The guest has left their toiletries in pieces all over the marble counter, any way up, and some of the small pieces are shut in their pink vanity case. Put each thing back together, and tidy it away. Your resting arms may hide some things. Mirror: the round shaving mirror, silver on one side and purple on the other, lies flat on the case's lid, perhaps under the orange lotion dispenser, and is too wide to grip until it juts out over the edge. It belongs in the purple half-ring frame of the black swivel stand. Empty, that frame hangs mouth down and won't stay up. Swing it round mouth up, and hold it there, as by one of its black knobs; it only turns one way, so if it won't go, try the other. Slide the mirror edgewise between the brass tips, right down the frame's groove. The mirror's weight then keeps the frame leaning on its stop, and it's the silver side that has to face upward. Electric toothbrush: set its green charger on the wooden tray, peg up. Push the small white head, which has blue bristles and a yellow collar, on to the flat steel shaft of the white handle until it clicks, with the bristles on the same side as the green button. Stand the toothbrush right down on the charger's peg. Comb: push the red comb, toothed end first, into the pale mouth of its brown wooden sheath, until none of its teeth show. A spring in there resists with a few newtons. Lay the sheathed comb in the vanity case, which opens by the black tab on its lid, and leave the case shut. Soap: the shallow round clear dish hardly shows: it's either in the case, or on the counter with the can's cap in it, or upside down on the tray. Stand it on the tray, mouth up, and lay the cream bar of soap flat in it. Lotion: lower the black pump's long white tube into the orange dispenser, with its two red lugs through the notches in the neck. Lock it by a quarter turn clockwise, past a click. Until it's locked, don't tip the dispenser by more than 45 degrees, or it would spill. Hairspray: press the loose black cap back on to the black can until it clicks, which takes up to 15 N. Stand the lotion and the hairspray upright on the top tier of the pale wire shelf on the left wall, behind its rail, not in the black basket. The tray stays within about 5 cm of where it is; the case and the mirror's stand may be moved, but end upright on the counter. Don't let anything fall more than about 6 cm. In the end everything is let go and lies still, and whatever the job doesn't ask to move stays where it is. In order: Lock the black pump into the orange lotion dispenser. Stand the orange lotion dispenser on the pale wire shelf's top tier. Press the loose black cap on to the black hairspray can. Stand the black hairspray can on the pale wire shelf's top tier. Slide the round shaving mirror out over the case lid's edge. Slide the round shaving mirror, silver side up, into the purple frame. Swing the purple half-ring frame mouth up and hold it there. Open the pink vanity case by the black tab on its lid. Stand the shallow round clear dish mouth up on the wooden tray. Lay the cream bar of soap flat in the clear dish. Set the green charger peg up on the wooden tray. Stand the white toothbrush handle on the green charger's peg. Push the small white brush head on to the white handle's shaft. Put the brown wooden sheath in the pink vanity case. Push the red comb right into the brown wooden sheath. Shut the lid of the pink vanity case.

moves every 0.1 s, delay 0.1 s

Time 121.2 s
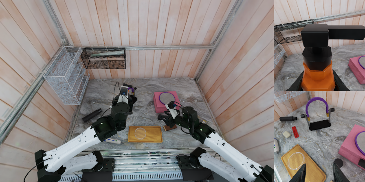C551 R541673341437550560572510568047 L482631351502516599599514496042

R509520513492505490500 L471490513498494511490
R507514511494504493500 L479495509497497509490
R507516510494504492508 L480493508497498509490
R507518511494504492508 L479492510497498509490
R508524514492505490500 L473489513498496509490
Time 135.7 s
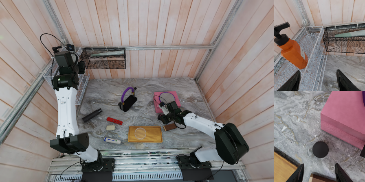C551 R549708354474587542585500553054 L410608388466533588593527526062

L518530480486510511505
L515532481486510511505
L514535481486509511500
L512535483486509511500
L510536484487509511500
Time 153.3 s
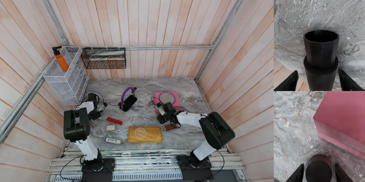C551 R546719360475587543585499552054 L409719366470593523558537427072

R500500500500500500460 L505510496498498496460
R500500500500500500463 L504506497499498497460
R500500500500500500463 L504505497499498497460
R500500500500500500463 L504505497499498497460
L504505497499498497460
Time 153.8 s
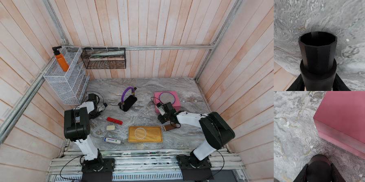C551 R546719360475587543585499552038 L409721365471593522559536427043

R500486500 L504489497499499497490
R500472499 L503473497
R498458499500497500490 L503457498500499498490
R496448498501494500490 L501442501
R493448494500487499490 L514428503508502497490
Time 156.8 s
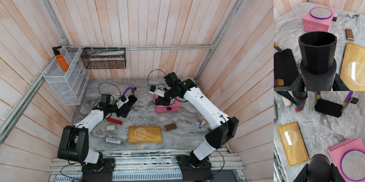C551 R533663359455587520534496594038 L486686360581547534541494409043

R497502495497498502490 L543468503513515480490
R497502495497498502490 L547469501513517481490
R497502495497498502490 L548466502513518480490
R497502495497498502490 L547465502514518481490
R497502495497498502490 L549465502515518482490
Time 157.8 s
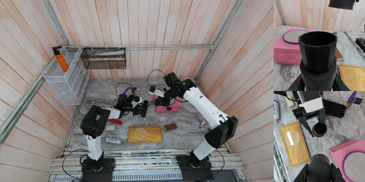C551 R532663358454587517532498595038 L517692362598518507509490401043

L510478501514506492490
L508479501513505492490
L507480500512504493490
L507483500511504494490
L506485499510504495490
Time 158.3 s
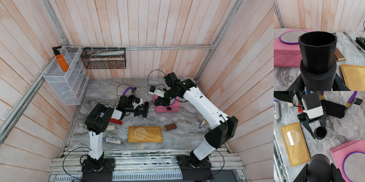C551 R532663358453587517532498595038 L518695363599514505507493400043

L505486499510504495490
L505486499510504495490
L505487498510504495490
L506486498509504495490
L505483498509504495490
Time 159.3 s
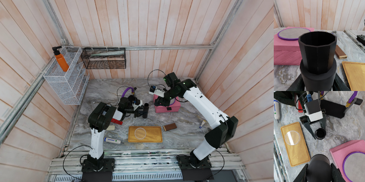C551 R532663358453587517532498595038 L518700363599513505506494400043

L505478499509503496490
L505478499509503496490
L505478499509503496490
L505478499509503496490
L504478500509503496490
L504480500508503496490
L504482500507502497490
L504483501506501497490
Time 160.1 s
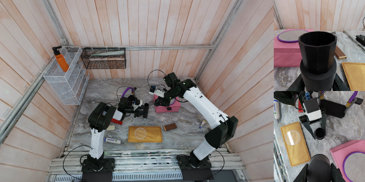C551 R532663358453587517532499595038 L519698363599511504504496400043

L503484502505501498490
L503485502505501498490
L503485502505501498490
L503485502504501498490
L503485502504501498490
L503485502505501498490
L503485502505500498490
L503485502505500498490
L503485502505500498490
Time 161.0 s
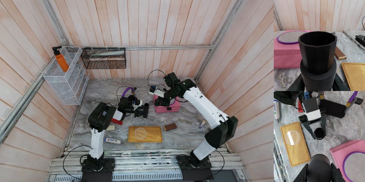C551 R532663358453587517532499595038 L519698363599511503504497400043

L503486502504500498490
L503486502504500498490
L503487502504500499490
L502487503503500499490
L502487503503500499490
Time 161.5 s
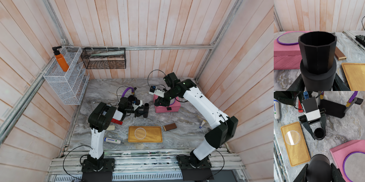C551 R532663358453587517532499595038 L519697362599510503503498400043

L502488503503500499490
L502489502503500499490
L502489502
L502489502
L502489502503500499490
L502489502503500499490
L502490502
L501492502
L501493502
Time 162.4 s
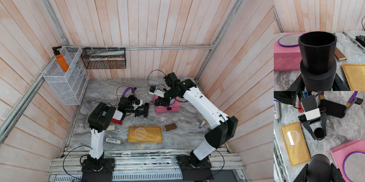C551 R532663358453587517532499595038 L519696363599510503503500400043

L501494502
L501495501
L501496501
L501496501
L501496501
L501496501
L501496501
L501497501
L500498501
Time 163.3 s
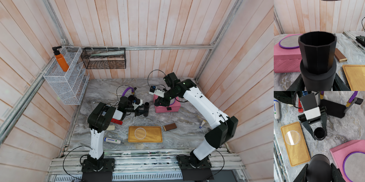C551 R532663358453587517532499595038 L519694363600509503503501400043

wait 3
L500512501
L501523501498500501490
R487504505 L501527501
R474509510 L500531501
R475509512 L500527500
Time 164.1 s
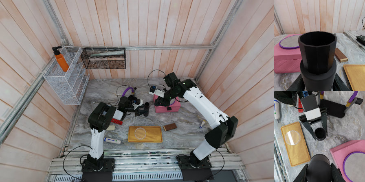C551 R532663357453587516532499595038 L520696363600509503503502400043

R467512518 L500520500
R467511521 L500515500
R467508522503502500490 L500514500
R473512519503502500490 L500515500
R481514517503502500490 L500516499
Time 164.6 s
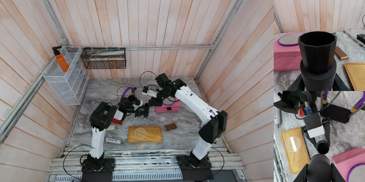C551 R522668360453587514530501595038 L520698364600509503503501400043

R486515515503502500490 L500516499
R488515513 L500516499
R490518510 L500516500
R491519508 L500516499
R493519508 L500514499
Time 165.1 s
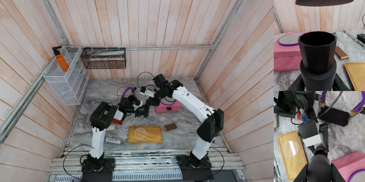C551 R519670362452586516531500595038 L520699364600509503503501400043

R493518508 L500510499
R493517508 L500509499
R493515508 L499509500
R493512507 L499509500
R493509507 L499508500
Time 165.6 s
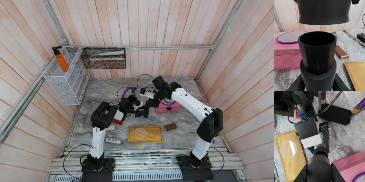C551 R519674362453587515531501595038 L520700363600509503503501400043

R494508507 L499507500
R494509506 L499507500
R494508506 L499507500
R495508505 L499507500
R495508505 L499507500
R495508505 L499506500
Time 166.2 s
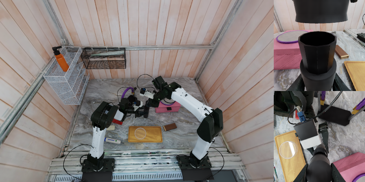C551 R518674363452586516531500595038 L520701363599510503503501400043

R494508505 L500503500
R495508505 L500502500
R495508505
R496508505
R496508505
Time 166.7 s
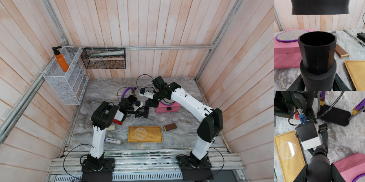C551 R518675363452586516531499595038 L520702363599510503503501400043

R496508504
R496508504
R496507504
R496507504
R497507504
R496507504
R496507504
R497507504
R496507504
R495504503
R495500502501500497490
R495502502
R495504502
R496507503
R497510503
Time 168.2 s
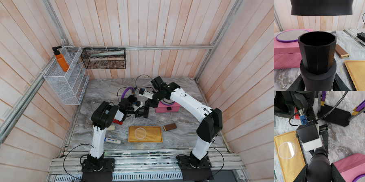C551 R517675363453587517531498595038 L520702363600509503503501400043

R497513503
R497515503
R497512504
R496507505
R496505505
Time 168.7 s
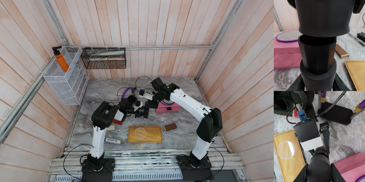C551 R518677362454587516531499595038 L520702363600509503503501400043

R496506504
R496506504
R496506504
R497505504
R497506504
R497505504
R496506504
R496505504
R497506504
R497506504
R497505504
R496505504
R497505504
R497506504
R497505504
R497505504
R497505504
R497506504
R497505504
R497505503
R497505503
R497505503
R497503503
R496500503
R497503503
R497505503
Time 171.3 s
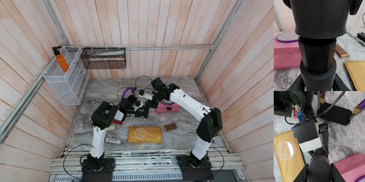C551 R517677363454587517531498595038 L520702363600509503503501400043

R497504503
R497504503
R497504502
R497504502
R497504502
R498504502
R498504502
R498503502
R498503502
R498503501
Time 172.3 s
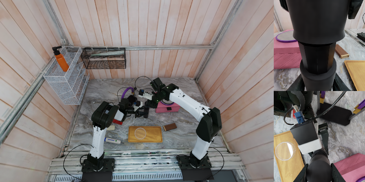C551 R517678363455587517531498595038 L520702363600509503503501400043

R499501501
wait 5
R499503501
R499505501
R500505501
R500504500
R500503500
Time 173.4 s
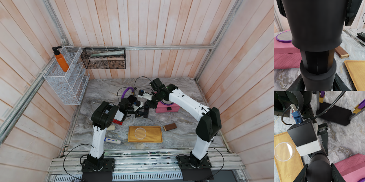C551 R517679364455587517531497595038 L520702363600509503503501400043

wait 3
R500503500
R500505500
R500504500
R500502500
hold
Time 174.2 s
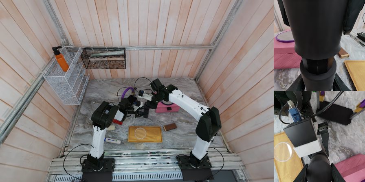C551 R517680364455588517531498595038 L520702363600509503503501400043

hold
R500505500
R500509500
R500513501
R500513501
R506521495496500496490
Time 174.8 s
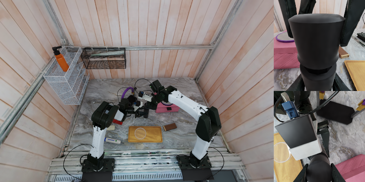C551 R517684364455588517532498595038 L520702364599509503503501400043

R513530490492501492490
R512526490492501492490
R512525490493501492490
R512524490493501492490
R512524489492501492490
R512524489492500493490
R512524489492500493490
R512524489492500492490
R512524489493501492490
R512524489493501492490
R512524489492500492490
R512524489492500492490
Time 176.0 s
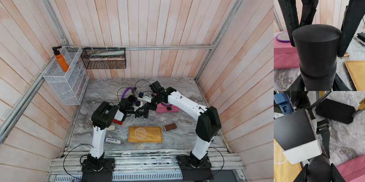C551 R517685364455588518532497595038 L520702364599510503503501400043

R512523489492500492490
R512524489492500492490
R500500500500500500490
hold
hold
hold
hold
R500500500
hold
hold
hold
hold
hold
hold
R505510496497500497490
R509520492494501494490
R509520492494501494490
R508519492494501494490
R508519492494501495490
R508519492494501495490
R508519492494500494490
R508519492494500494490
R508519492494500494490
R508519492494500495490
R508519492494500495490
R508518492494501495490
R508518492494501495490
R508518492494500495490
R508518492494500495490
R500500500500500500490
hold
hold
hold
hold
R500500500
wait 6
R501503499
R503506498498500498490
R504508496497500497490
R505511495497500497490
R506513494496501496490
R507515494495501495490
R507515494496501495490
R507514494496501495490
R507514494496501496490
R507514494496501496490
R507514494496501496490
R507514494496501496490
R507515494496501496490
R507514494496500496490
R507514494496500496490
R507513494496500496490
R507513494496500496490
R507514494496500496490
R507513494496500496490
R507514494496500496490
R507513494496500496490
R507513494496501496490
R507513494496501496490
R507513494496500496490
R507514494496500496490
R507513494496500496490
R507513494496500496490
R507513494496500496490
R507513494496500496490
R507514494496500496490
R507513494496500496490
R507513494496501496490
R507513494496501496490
R507513494496500496490
R507513494496500496490
R507513494496500496490
R507513494496500496490
R507514494496500496490
R507513494496500496490
R507513494496500496490
R507513494496500496490
R507513494496500496490
R507514494496501496490
R507513494496501496490
R507513494496500496490
R514526487492501492490
R514526487492501492490
R513525488492501492490
R513521489493501492490
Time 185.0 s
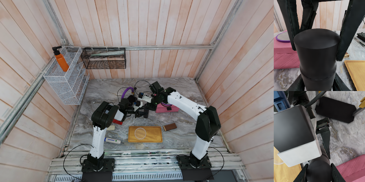C551 R517687364455588517533498595038 L520702364599509503503501400043

R513520489493500492490
R513520489493500492490
R513520489493501492490
R513520489493501492490
R513519489493501492490
R513520489493500492490
R513520489493500492490
R513520489493501492490
R513520489493501492490
R513520489493501492490
R500500500500500500490
hold
hold
R501501499
hold
R500501500
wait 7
R498495502502500502490
R495489504503499504490
R495490504503499503490
R495490504503499503490
R496490504503500503490
R495490504503500503490
R495490504503499503490
R495490504503499503490
R495490504503499503490
R495490504503499504490
R495490504503499504490
R496490504503500503490
R496490504503500503490
R496490504503500503490
R496490504503500503490
R496490504503500503490
R496490504503500503490
R496490504503500503490
R496490504503500503490
R498495502502500502490
R500500500500500500490
R500500500500500500515
R500500500500500500515
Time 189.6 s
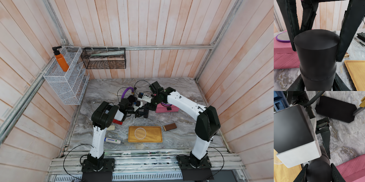C551 R517687364456588517533498594038 L520702364599509503503501400043

R500500500500500500514
R499497499
R499493499
R499493499
R503479497
R507464496
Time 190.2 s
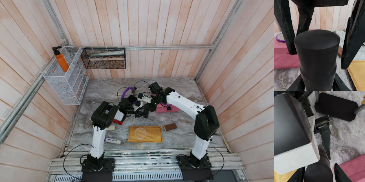C551 R517689364458589516533499594051 L520702364599509503503501400043

R506464497
R510457499502502503500
R516456497501505502500
R522459503500513503500
R527465510501520503500
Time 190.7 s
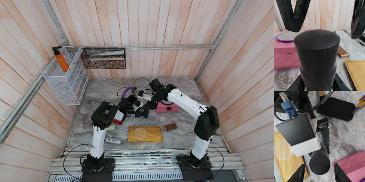C551 R518680363459590515534500594051 L520702364599509503503501400043

R530475515500525503500
R530481517500528503500
R529485519500529503500 L499495500
R529486520501529503500 L500490500
R529488521501529503495 L500485500
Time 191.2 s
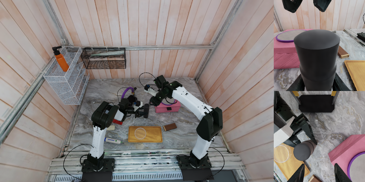C551 R527677369466591524560502580051 L520702364599509503503501400043

R529490522502530503495 L500480500
R529493524502530503493 L499480500
R529495526503530503500 L500481500
R530498527503529503494 L500466500503500498490
R529502527503529502500 L500451500504500498490
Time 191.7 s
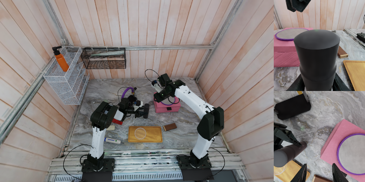C551 R537678377476592532584503554043 L520701363599512503504497400043

R522503522502522502500 L500450501505501497490
R519505520502520501500 L495438504508497495490
R518505520502519501500 L491427508512493493490
R515500517503514501500 L492430508514494493490
R516499519503515501500 L491423510515493492490
